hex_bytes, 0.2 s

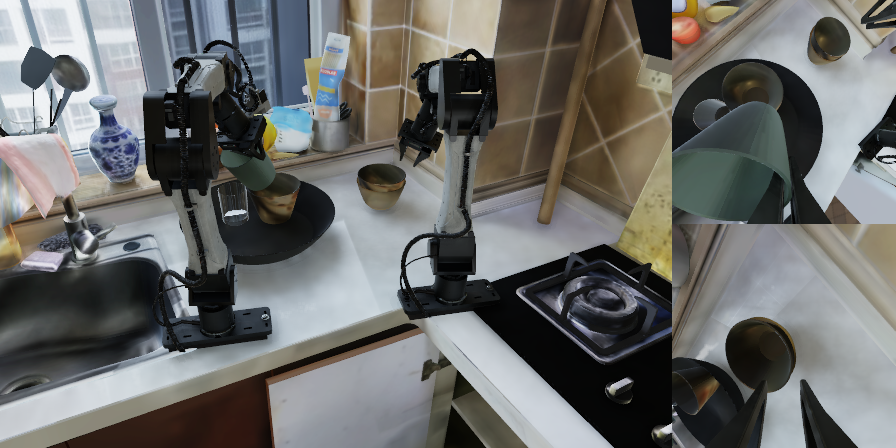R 185 563 1201, -24 92 31, 91 32 -26, 33. L -166 472 1029, 38 84 38, 89 -22 -40, 5. Camera 898, 0 53 85, 100 0 0

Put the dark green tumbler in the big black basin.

7FE7FD7FC80C80C800A5E7367568778B06D27C9FFF
